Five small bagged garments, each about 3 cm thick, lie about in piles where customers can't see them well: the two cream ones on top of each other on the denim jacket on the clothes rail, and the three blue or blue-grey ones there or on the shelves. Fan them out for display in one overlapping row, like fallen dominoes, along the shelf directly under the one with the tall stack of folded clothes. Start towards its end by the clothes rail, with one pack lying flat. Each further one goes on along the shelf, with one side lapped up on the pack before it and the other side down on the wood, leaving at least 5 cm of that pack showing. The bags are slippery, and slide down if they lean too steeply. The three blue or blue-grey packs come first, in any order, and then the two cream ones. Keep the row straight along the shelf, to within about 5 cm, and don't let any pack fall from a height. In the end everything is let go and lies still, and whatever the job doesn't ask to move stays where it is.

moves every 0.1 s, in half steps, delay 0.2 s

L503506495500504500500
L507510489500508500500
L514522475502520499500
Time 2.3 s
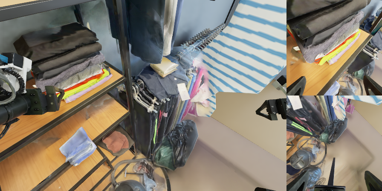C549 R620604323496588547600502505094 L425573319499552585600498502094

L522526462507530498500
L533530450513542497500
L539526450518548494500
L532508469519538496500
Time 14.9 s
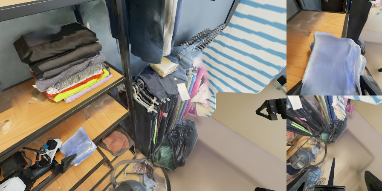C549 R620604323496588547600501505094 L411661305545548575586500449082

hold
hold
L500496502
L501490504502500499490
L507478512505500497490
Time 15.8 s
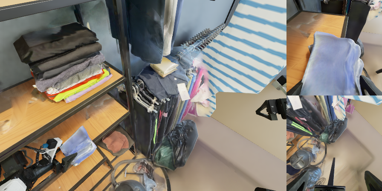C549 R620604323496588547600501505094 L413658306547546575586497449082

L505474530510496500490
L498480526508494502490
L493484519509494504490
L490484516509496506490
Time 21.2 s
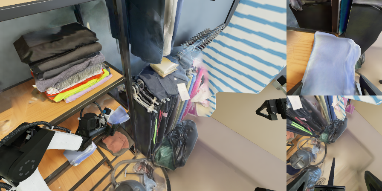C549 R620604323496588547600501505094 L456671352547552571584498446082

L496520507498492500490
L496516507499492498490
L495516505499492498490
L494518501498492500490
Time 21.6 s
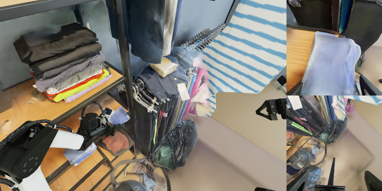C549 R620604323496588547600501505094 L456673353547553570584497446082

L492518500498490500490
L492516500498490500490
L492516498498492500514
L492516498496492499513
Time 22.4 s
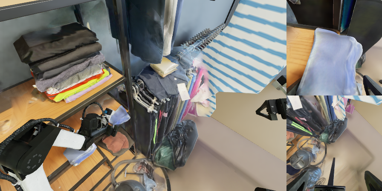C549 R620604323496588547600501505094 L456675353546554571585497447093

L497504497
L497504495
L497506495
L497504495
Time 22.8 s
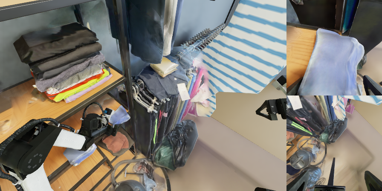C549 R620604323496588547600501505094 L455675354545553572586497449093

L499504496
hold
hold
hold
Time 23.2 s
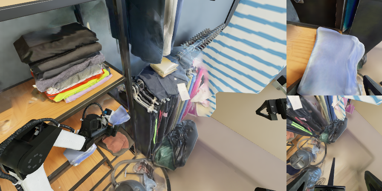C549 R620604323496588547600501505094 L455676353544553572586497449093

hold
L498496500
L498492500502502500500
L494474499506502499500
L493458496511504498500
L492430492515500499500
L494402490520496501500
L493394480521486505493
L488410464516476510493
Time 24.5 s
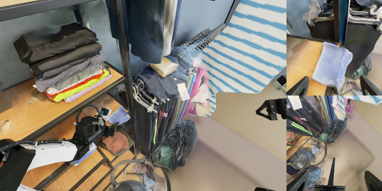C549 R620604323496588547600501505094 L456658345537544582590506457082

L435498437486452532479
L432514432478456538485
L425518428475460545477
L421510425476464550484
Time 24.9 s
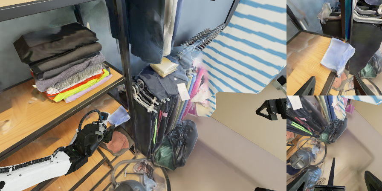C549 R620604323496588547600501505094 L453653336517547587595516473059

L419488427479468551477
L421470429485470552485
L420468433485472552480
L420476433485474554487
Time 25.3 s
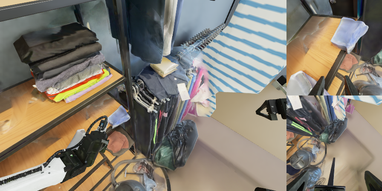C549 R620604323496588547600501505094 L445656325495557582592534482029

L421490435480472555490
L426494441479474551500
L441492457484478539500
L443494462485480537500
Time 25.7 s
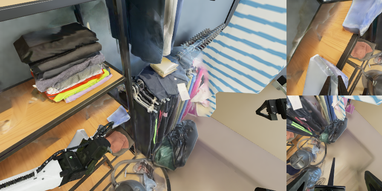C549 R620604323496588547600501505094 L438655316475560576584552487011

L449490465487482536500
L457486467487482536500
L462482472492486531500
L463476476495488530490
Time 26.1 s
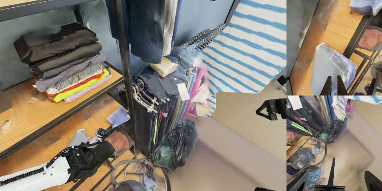C549 R620604323496588547600501505094 L433658311461562568577562488010

L462472478495488530490
L464470479494490532500
L467468482495492530500
L465468481497494530500
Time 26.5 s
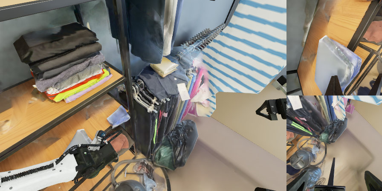C549 R620604323496588547600501505094 L430659308452561563572568490000

L467466484497494530500
L472466487498496526500
L475466492499496522500
L479466493500498518500
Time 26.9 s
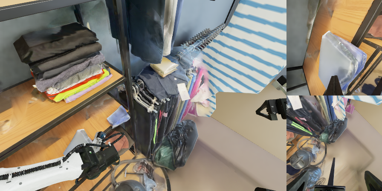C549 R620604323496588547600501505094 L428659306446558561568573490000

L481468495500500518500
L481470495498500518500
L483470496498500518500
L483474494498500516500
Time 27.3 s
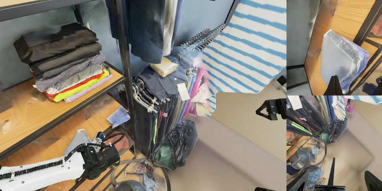C549 R620604323496588547600501505094 L428658306444557560567574491000

L482484491496500516500
L482492489495500513500
L487496493494500509500
L493498494495500505500
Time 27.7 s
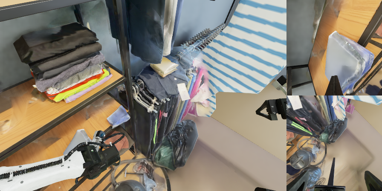C549 R620604323496588547600501505094 L427655306442554561563577492000

L497500497
hold
hold
hold
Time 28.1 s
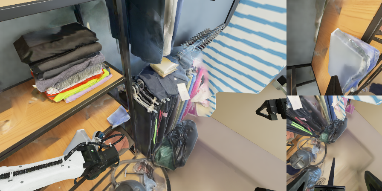C549 R620604323496588547600501505094 L425654305440553560561579491000

hold
L495506505499500498500
L487510509495500495500
L475522519492498492500
L461532525491496486500
L458548527490498483500
L466556531490502483500
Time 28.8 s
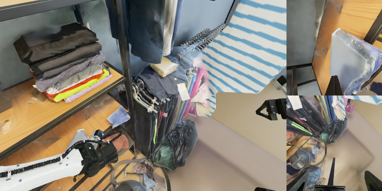C549 R620604323496588547600501505094 L422655307439554557561579490000

L485562529494506484500
L500562525497508485500
L510554519501508486500
L511548515503506488500
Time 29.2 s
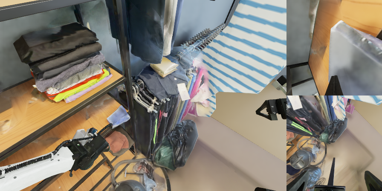C549 R620604323496588547600501505094 L414661310438559552563576488000

L513536515503504488500
L517528516502502490500
L524522527502502490500
L535520535503500488500
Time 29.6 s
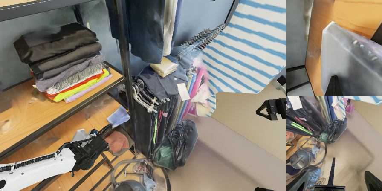C549 R620604323496588547600501505094 L415666311440560553564576486000

L549518545503502486500
L558520549502502482500
L562522550503502480500
L562524548503500480500
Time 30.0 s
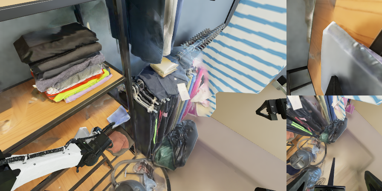C549 R620604323496588547600501505094 L417666316438558553561578486000

L563526546503500480500
L563530544500500482500
L560530541500500482500
L558530539500500484500
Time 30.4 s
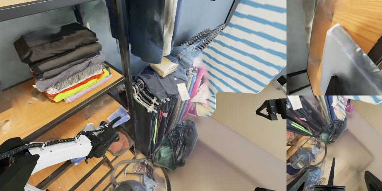C549 R620604323496588547600501505094 L424666324438558553561578487000

L550530531500500484500
L546530523497500485500
L532524512497500487500
L525518508497500489500
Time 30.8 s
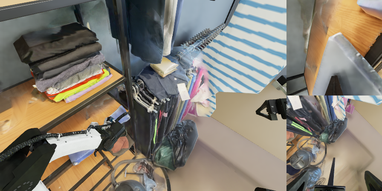C549 R620604323496588547600501505094 L431668331440558554563577488000

L514500501497500489500
L511484498498500491500
L510464494499502494500
L511444490501502496500
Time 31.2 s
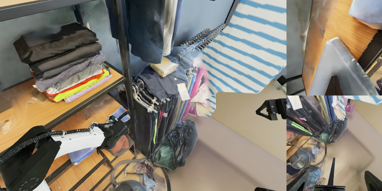C549 R620604323496588547600501505094 L433668332441560554564575487000

L523438481503508503500
L536442472506512510500
L548460456507518522500
L550472446509520531500
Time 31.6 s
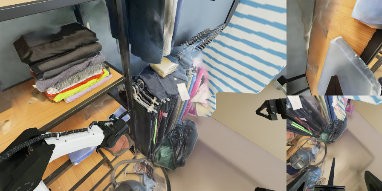C549 R620604323496588547600501505094 L435663331441560554562576483000

L549486444509520537500
L542502446506518543500
L527518449501514546522
L513524454499512545522
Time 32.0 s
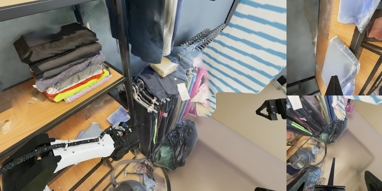C549 R620604323496588547600501505094 L446659323441550564547585477000

L499514469503506532516
L492514475501504529523
L493514480500504527522
L495520478497504528512
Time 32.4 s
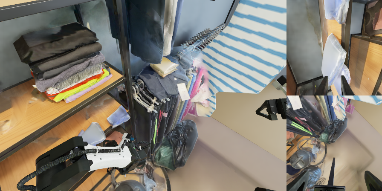C549 R620604323496588547600501505094 L450664316437538568527592473026

L495518478496504524500
L492512482497504522523
L492508484497502520523
L494508484497502520512
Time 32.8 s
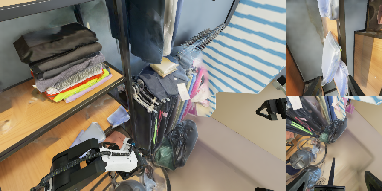C549 R620604323496588547600501505094 L450668313435532569516594471048

L494510484497504520500
L491506486498502518500
L491506486498502518500
L491506486498502518500
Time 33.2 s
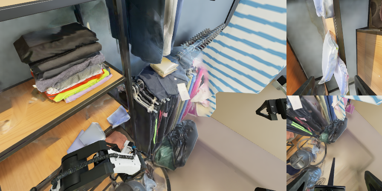C549 R620604323496588547600501505094 L450670312434528569509595470065

L491504487498502516500
L490500489497502512500
L489496493498500510500
L491496494498500508500
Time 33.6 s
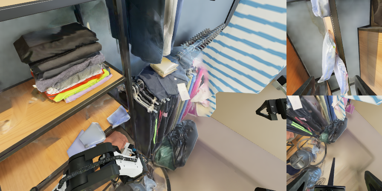C549 R620604323496588547600501505094 L450671310433525570503595470065

L489496493498500508500
L491496494498500508500
L491498494498500508500
L493500496499500506500
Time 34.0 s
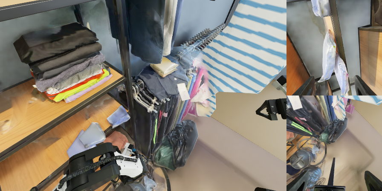C549 R620604323496588547600501505094 L450671310433524570503595470065

L493500496
L495500497
L495500497
L497502497
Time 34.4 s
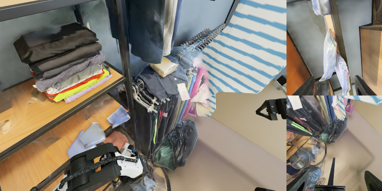C549 R620604323496588547600501505094 L449671310433523570501595470065

L496502499
hold
hold
hold
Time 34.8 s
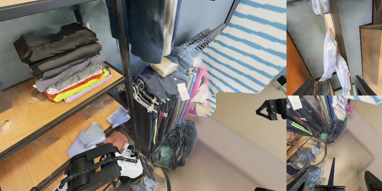C549 R620604323496588547600501505094 L449671310432523570500595469065

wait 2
L497502505500498502500
L491502510
L480504524499494506500
L469506536498490510500
L453510550497486514500
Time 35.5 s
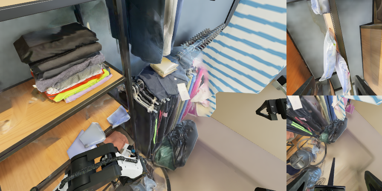C549 R620604323496588547600501505094 L449671310432522570499595469065

L449510558496486517500
L457506558496488516500
L466504556497490512500
L479500544498494510500
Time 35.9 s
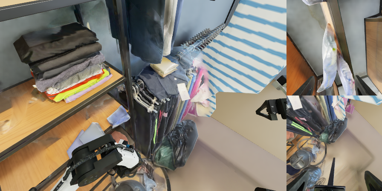C549 R620604323496588547600501505094 L440673316425517564494594468065

L486498534498496508500
L496498524
L500496516
L501496513
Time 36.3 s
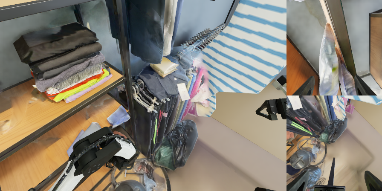C549 R620604323496588547600501505094 L435674321422514561491594467065

L502496511
L500496508
L500496508
L500498508498498501460
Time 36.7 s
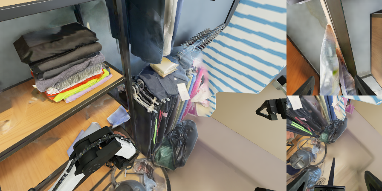C549 R620604323496588547600501505094 L436673322422513561490594467065

L501498504498498500460
L500500502498500500460
L499502498500498500472
L499502498500498498478
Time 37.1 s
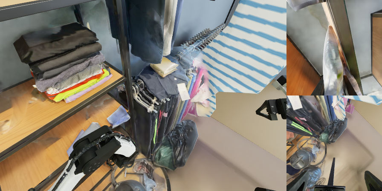C549 R620604323496588547600501505094 L436673323422513561490594466026

L499502498500498498478
L499502498500498498478
hold
L499502498
L499500498503498495490
L499496498508498494490
L500488498516498485490
L500478498524498479490
L500466500532500471490
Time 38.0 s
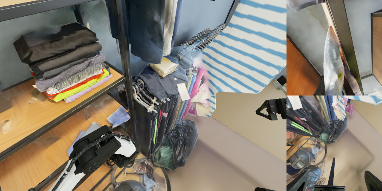C549 R620604323496588547600501505094 L436673323422513561490594467023

L500456500540500464490
L504452501542500461490
L505454503544502461490
L505464503537502468490
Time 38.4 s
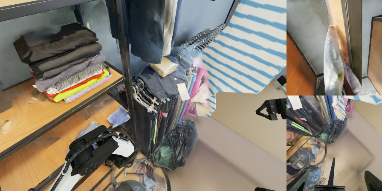C549 R620604323496588547600501505094 L435670323422514561498597476023

L505470503531504475490
L509476506525504481490
L509480506520504486490
L509480506517506488490
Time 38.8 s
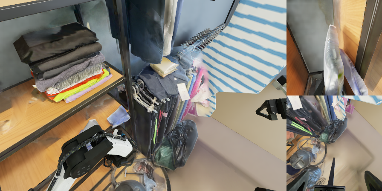C549 R620604323496588547600501505094 L435667323423515562509599487023

L509480506514506491490
L509480506513506491490
L509482506512506493490
L507486506509506496490
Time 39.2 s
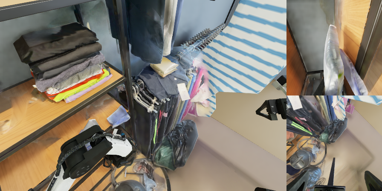C549 R620604323496588547600501505094 L435666323423516562513599491023

L505494505504504499490
L503498503
hold
hold
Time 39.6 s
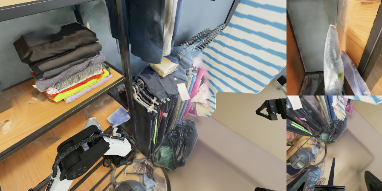C549 R620604323496588547600501505094 L435664323425515564515599495023

hold
L505502505500502498490
L508506508503504495490
L521508522507508489490
L532510530508512485490
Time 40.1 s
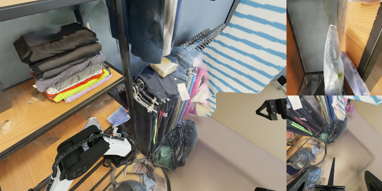C549 R620604323496588547600501505094 L436664324425515565516599496023

L548502547513514481490
L557496553517516480490
L549496545514514485490
L543500543515512489490
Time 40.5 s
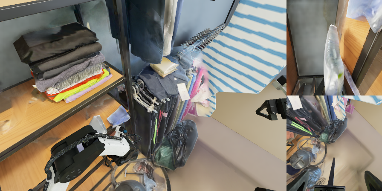C549 R620604323496588547600501505094 L440665328430518569525597500023

L538502540514510493490
L531502534514508495490
L522510528511506497490
L513516522509504498490
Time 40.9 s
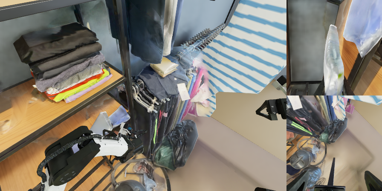C549 R620604323496588547600501505094 L447665333436519574532595504023

L510518519509502498490
L506512516508500500490
L503516513
L500522510
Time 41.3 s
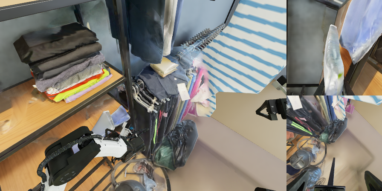C549 R620604323496588547600501505094 L449667335438518576535593506022

L498528510
L498532510
L496532509
L496530507
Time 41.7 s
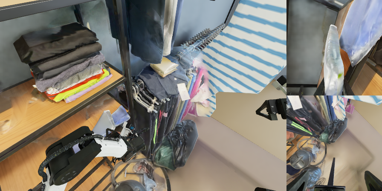C549 R620604323496588547600501505094 L450668336438518577536593508022

L494526507
L495522505499500506490
L494520507501500506540
L493520504499498506540
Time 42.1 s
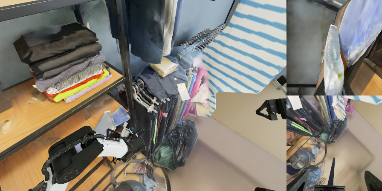C549 R620604323496588547600501505094 L450669336439518577536593508022

L494516507499498504533
L497518505499498504505
L501512504
L503506503
